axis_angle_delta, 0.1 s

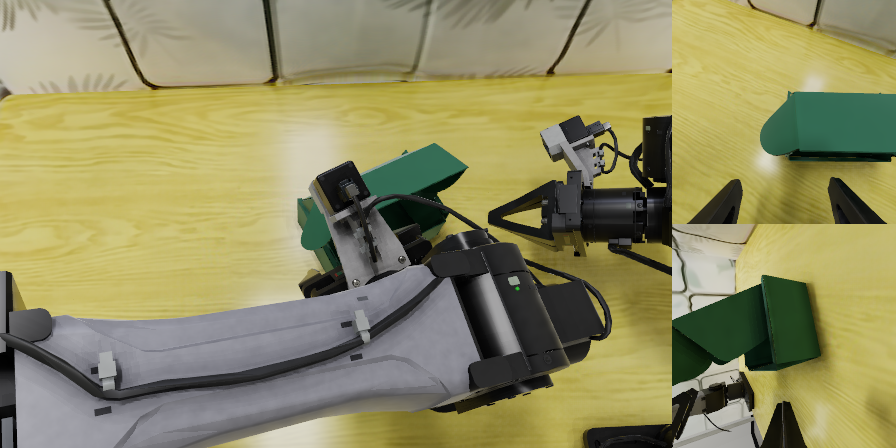R 261 -142 81, 25 86 -45, 3 -47 -88, 0. L 183 41 163, 65 29 -70, 43 -90 2, 63. Camera 5 65 635, 42 -3 -91, -5 -100 1

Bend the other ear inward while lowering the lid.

right position: 0.0 0.0 0.0; rotation: -0.16 -0.93 0.34 0.1
left position: 0.0 0.3 -0.1; rotation: 1.00 -0.07 -0.07 2.0; gripper: 6.4
